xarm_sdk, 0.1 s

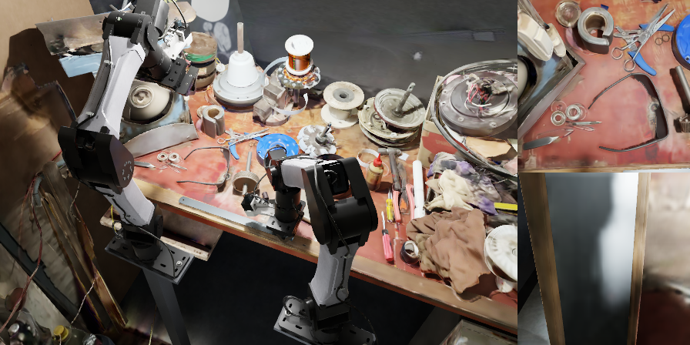R 187 -54 25, -1 -2 -100, 100 3 -1, 26. L 276 279 321, 49 2 -87, 0 -100 -2, 92. Camera -400 -253 999, 58 27 -77, 43 -90 0
right.set_servo_cartesian([187.2, -54.2, 25.1, -179.2, 0.9, 91.8])
right.set_gripper_position(238)
left.set_servo_cartesian([276.0, 278.7, 321.5, -178.5, -29.1, -0.8])
left.set_gripper_position(850)

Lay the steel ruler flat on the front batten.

right.set_servo_cartesian([186.0, -49.4, 25.3, -179.8, 0.1, 92.3])
right.set_gripper_position(342)
